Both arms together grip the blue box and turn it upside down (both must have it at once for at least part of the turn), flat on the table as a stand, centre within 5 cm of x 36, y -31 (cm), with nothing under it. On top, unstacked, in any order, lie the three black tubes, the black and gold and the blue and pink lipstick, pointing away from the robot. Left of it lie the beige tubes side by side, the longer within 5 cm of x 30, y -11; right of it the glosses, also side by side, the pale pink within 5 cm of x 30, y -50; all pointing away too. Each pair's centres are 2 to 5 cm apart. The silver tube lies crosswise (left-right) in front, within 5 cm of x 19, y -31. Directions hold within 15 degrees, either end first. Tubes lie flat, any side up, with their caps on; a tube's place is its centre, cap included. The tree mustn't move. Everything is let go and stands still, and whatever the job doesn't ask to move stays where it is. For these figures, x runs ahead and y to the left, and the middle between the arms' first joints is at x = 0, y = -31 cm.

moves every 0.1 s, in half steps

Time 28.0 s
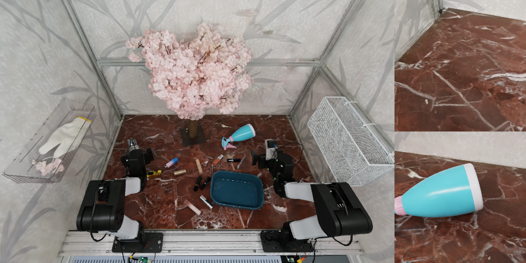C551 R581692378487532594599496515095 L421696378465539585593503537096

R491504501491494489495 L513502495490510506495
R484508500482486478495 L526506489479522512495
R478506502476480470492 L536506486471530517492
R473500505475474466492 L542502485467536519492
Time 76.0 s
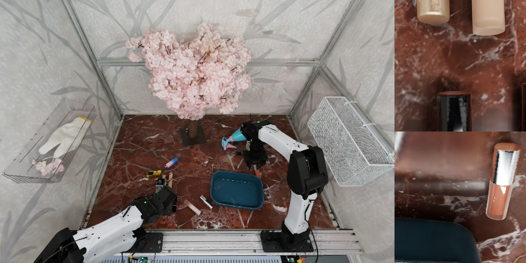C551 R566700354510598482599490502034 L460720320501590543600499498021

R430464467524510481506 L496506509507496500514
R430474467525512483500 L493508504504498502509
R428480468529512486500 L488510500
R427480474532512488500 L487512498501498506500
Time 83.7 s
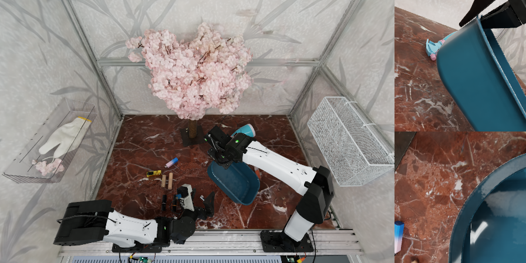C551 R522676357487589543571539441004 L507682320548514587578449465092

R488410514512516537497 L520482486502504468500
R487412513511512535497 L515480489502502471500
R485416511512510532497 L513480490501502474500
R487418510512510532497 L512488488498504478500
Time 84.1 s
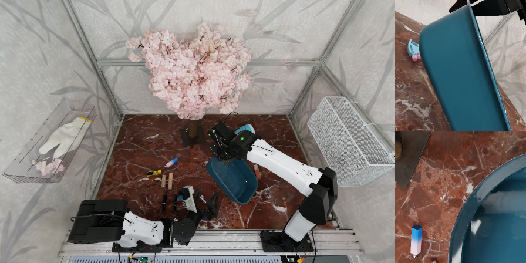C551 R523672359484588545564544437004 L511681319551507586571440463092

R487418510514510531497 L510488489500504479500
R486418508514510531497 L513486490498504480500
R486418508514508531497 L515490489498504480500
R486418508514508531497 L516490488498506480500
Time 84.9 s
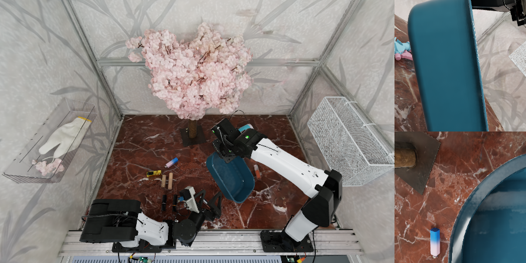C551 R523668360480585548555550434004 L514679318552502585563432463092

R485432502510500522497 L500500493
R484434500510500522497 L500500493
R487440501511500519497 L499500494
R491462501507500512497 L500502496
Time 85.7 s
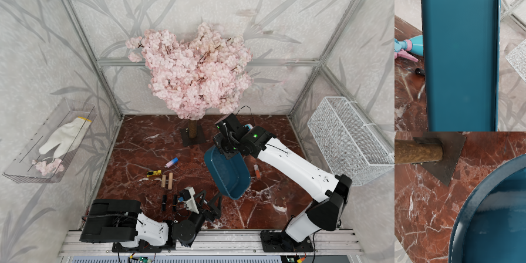C551 R522659361472580553549560436004 L514678317553501585561430463092

R498512501 L497504499
R498512501
R500512500
R500512500
R500512500
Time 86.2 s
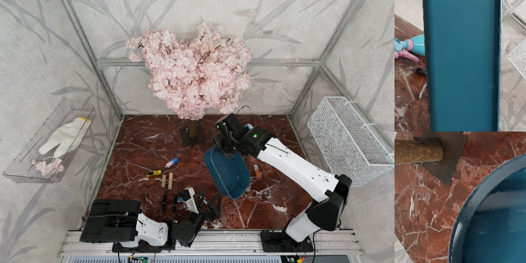C551 R522659361472580554549560437004 L514679317553501585561430463092

R500510500
R502508499
R502506499
R502504499
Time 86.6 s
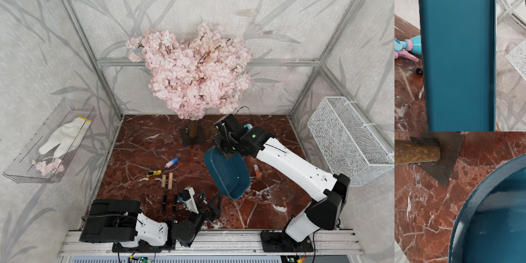C551 R521660361473580553549559436004 L514678317553501585561430463092

hold
hold
hold
L512508521
L527512542
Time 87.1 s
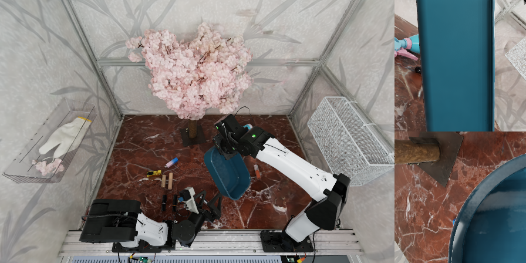C551 R522660361473581553549559436004 L514679317554501584561430462092

L540514560
L549502568
L552488560501504490500
L550484554501504490500
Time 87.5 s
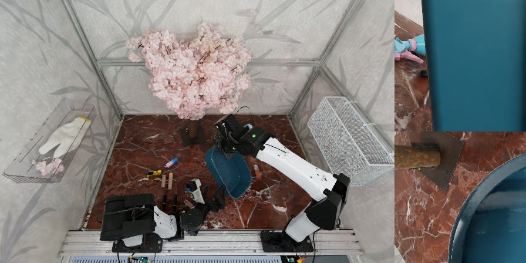C551 R523660362476580555550559437004 L520683327553504585564432463092

R498500497 L543486549502504492500
R486502488494496506497 L537484548502502492500
R480502482490496511497 L527482538502500492500
R474504476488496514497 L519480528503498494500
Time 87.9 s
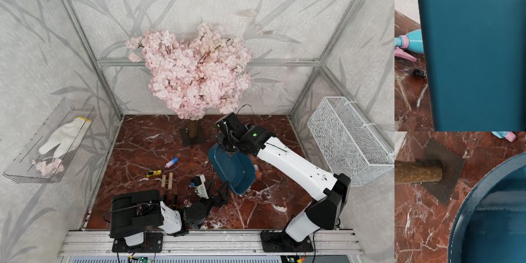C551 R526659365480579558553559439004 L524683331556505583562432462092

R470506473486496515497 L514480524503496494460
R470506473486496515497 L511480523503494494460
R472506472486496515497 L505490525502492496460
R476508468483496515497 L496502525501490502460
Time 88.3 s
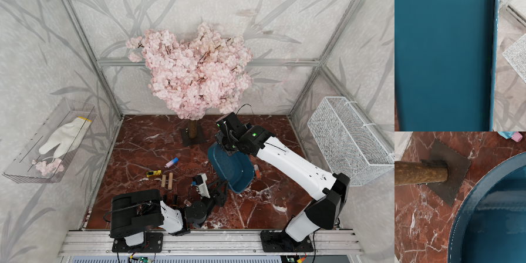C551 R525658366479577560551561440004 L527679331559500581556429458035

R479510464482496513497 L495506526500488504460
R482512462481496511497 L490518527499488510474
R485516458480496509497 L486530527496486514491
R485516455477494509497 L483536526496486516500
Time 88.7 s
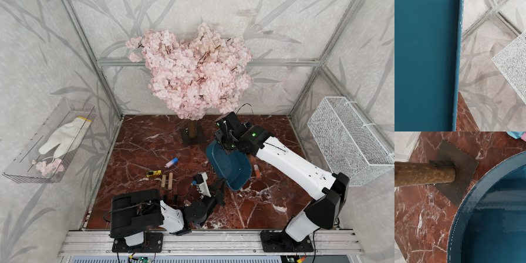C551 R524658368478575562550564441004 L528676330560496580553427457000

R485516455477494509497 L484536528496486516500
R485516455477494509497 L484534528496486516500
R496506449487494521497 L483532526506486529500
R504498444494494534497 L485532525513484541500
R515486438503492545497 L484526524522484550500
R514466436508490553497 L482512525527484549500
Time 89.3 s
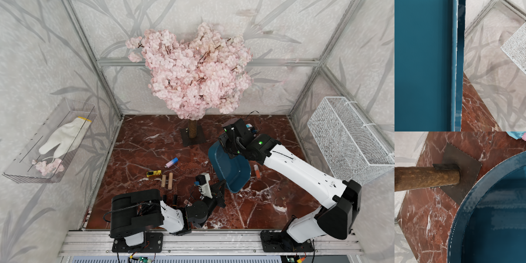C551 R528659365472568568541572444004 L529679330561500579562438452000

R509464437511484554497 L478506527529484550500
R504470440511480554497 L477504528532482551500
R502476441512478551497 L475502529532480551500
R502478441513476550497 L473500530532480551500
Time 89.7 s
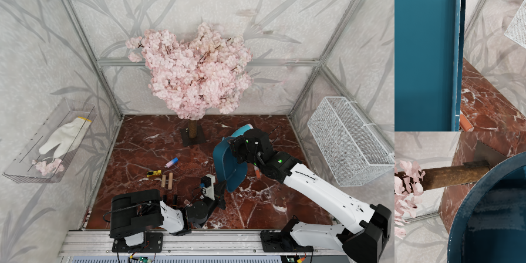C551 R534655361460550577523587455004 L529680329562501578572460444000

R502482441515476549497 L472498531532480551500
R501484442515474549497 L472494531534480550500
R501488442517472548497 L472492531536478549500
R499494443517472545497 L470492532535478547500
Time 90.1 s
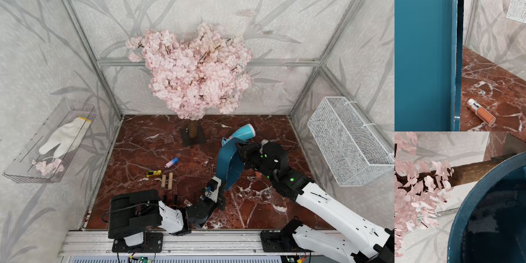C551 R541653357452529583502595468004 L529681329563504578578487438000

R485496451510470533497 L471490533526478533500
R482496453511470531497 L469486534525478527500
R481498456512470528497 L469484534524478525500
R484498454513470530497 L471482533523478524500
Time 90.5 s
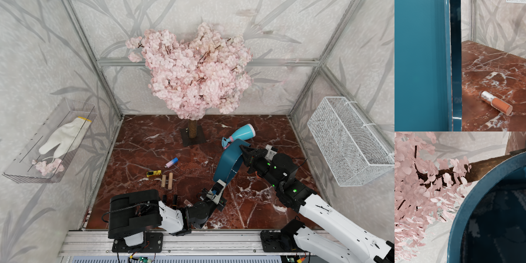C551 R544654355449515585489597477004 L529682329562505578578507438000

R477494458509472523497 L471480533518478515500
R474494460507470519497 L471478533518478510500
R475496461508470518497 L471476533517478509500
R478496459510470522497 L471476533518478510500
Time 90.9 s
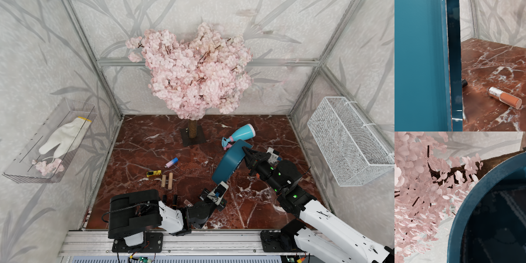C551 R546654353448506585481597482004 L529682329562506578576519438000

R478498459510472522497 L473476532518478510500
R477496460509472520497 L473474532517480509500
R473494462508472514497 L473472532514480504500
R468492465505470509497 L474472531511480498500
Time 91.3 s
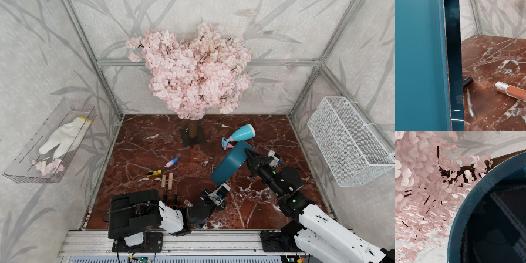C551 R548655352448498585475596487004 L529683329561507579575528440000

R465492467504470507497 L474470531508480493500
R465492467501470506497 L474470531507480491500
R466492469501470506497 L474472531507480491500
R466492469501472506497 L474472531506480490500
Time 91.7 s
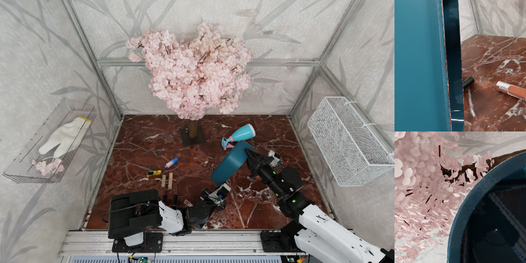C551 R548655352448497585474596487004 L529682329561506579574529440000

R465494467500472504497 L474472531506480490500
R465494467500472504497 L474472531506480490500
R466494469500472504497 L474472531506480490500
R466494469500472504497 L474472531506480490500
R466494469500472504497 L474472531506480490500
R465494467500472504497 L474472531506480490500
R465494467500472504497 L474472531506480490500
R500500500500500500497 L500500500500500500500
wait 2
R498494497 L498496504
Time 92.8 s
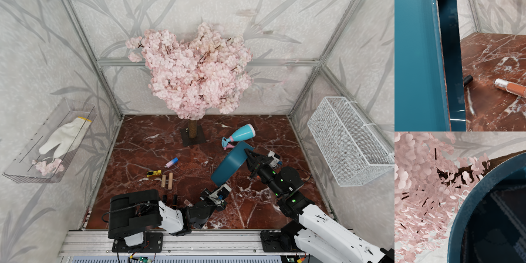C551 R548656352448499586475596486004 L529683329562508578573531439000

R497490495 L498492504
R497490495 L498492504
R497490495 L496492505
R498490497 L482492485498498492514
R498490497 L468490465496498489509
R498490497 L461490458486498476530
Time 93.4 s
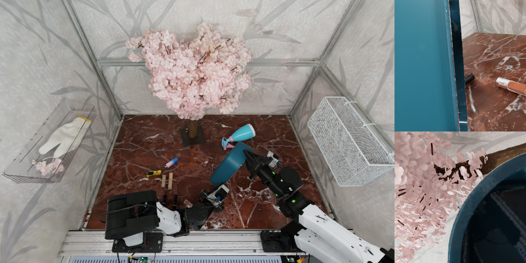C551 R547656351445499583474595483004 L526683327561507579574529440015

R505488501505502501497 L463488461477500465522
R502478520495510487497 L467482475469500455539
R494470534485512474497 L469476483466502450526
R483460542474512464497 L476472495465504449539
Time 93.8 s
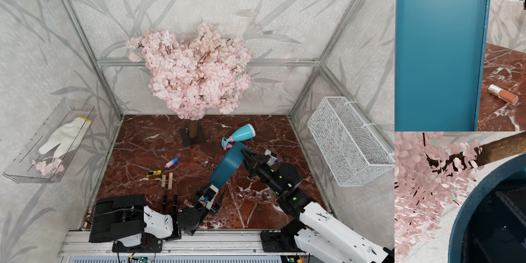C551 R543653352442505581478595478004 L520679324561504579579505439063

R482460548471512459497 L481476504463506452526
R485486546464512451497 L488484512462508455526
R489510544460512447497 L492488514462510455513
R490522538458512444497 L495492512461514458507
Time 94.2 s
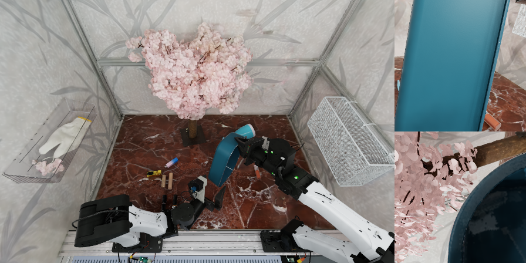C551 R537644358445527579493593464004 L517673328561500580577475441094

R492522535460512444497 L499494510462516460500
R504524523472510456497 L501498502471514471500
R510526522475510457497 L504502500473514474500
R513526518476510459497 L506504499475514477500
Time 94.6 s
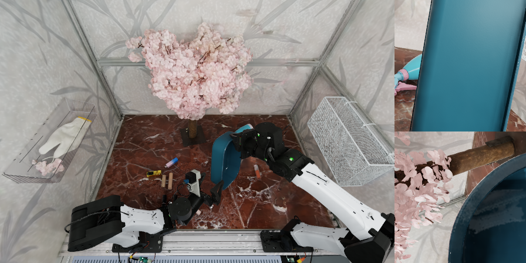C551 R533645362451547574507586450004 L516671330562500578570455444094

R507516524477510460497 L504498502477514476500
R510512517485508467497 L506496499482512481500
R517516513486508469497 L509502492488512488500
R519518512486508469497 L512506488493510495500
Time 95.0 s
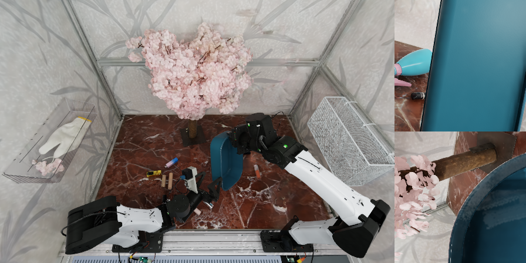C551 R531645364457558569515580442004 L515670332563499577564444447094

R513512518486506469497 L510506489495510499500
R510510517487506470497 L508506490496508500500
R512512516486506469497 L508506490496508500500
R518516510490506471497 L507504491498506501500
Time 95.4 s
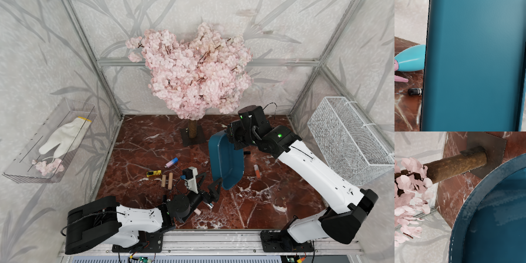C551 R529644366461565565520575437004 L516671331565500576563443447094

R522516506495506475497 L504502495
R527518503497504479497 L502500496
R525514504499504482497
R523510507502504483497
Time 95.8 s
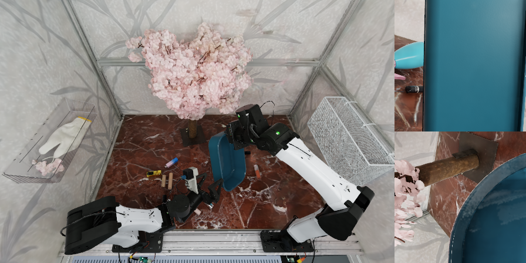C551 R530645366463569563522572434004 L516671331566501575562443446094

R521506508503504485497
R519506509502504487497
R514504508501504490497
R507502505501502495497
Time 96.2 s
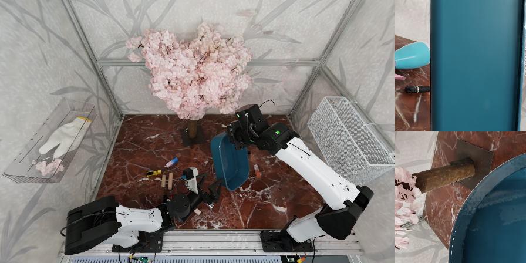C551 R531646366468570564526571435004 L516671331566501575562443446094

hold
hold
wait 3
L506492499
L514484496
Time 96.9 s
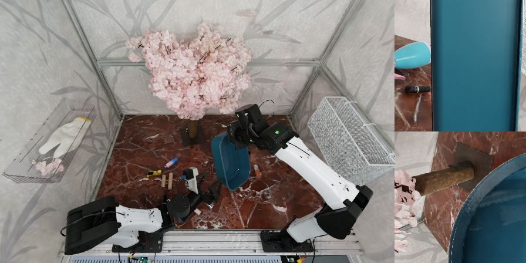C551 R532646366469570564526571435004 L516671331566501575562443446094

L521482504
L528476512
L531482526
L536494534
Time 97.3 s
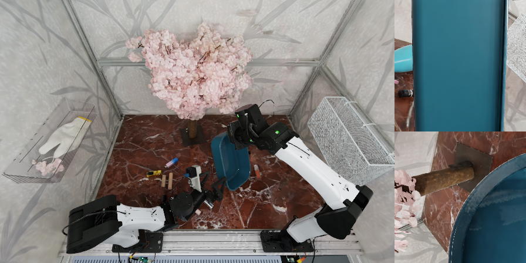C551 R532646366469570564526571435004 L520668332566500575562443446094

L537498539
L536494537
L532490527
L529490522
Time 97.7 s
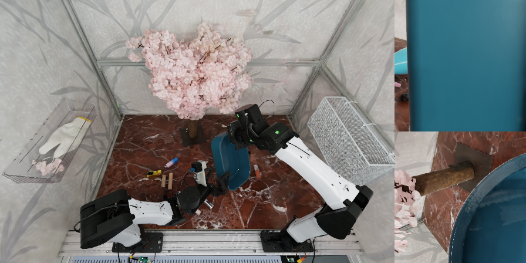C551 R532646366469570564526571435004 L524670337565503576564444447094

L526488520
L523486519501504495500
L522484517501502495500
L522486517501502495500
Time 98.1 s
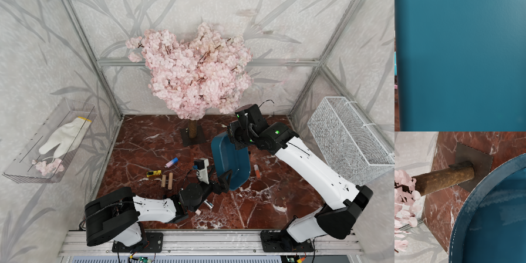C551 R532646366469570564526571435004 L526670339566503575563444447094

L522486517501502495500
L519488517
L514488512
L511488507501502495500
